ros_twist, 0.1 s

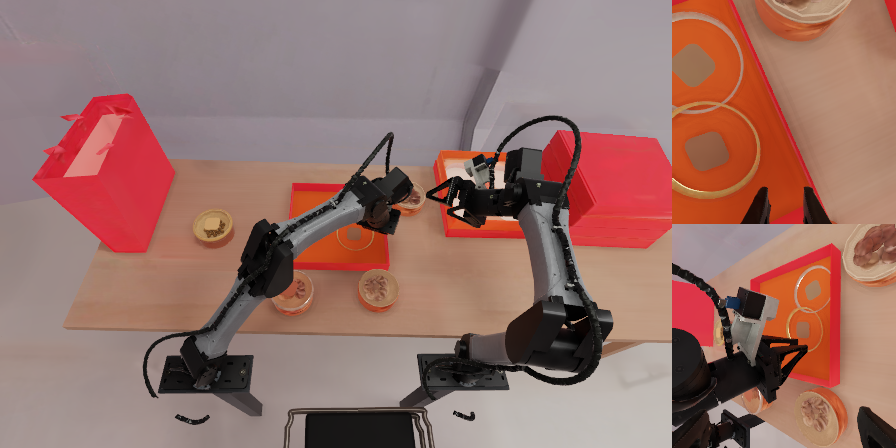R 316 -243 266, 46 63 -63, 2 -71 -70, 92. L 355 -127 115, 32 -27 -91, -41 -90 12, 23. Camera -177 27 909, 56 -3 -83, -1 -100 3

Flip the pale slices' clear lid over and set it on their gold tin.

right_twist: {linear: {x: 0.000, y: 0.000, z: 0.000}, angular: {x: 0.01, y: -0.03, z: 0.01}}
right_gripper: {position: 0.093}
left_twist: {linear: {x: -0.010, y: 0.006, z: -0.048}, angular: {x: 0.06, y: -0.01, z: -0.01}}
left_gripper: {position: 0.024}
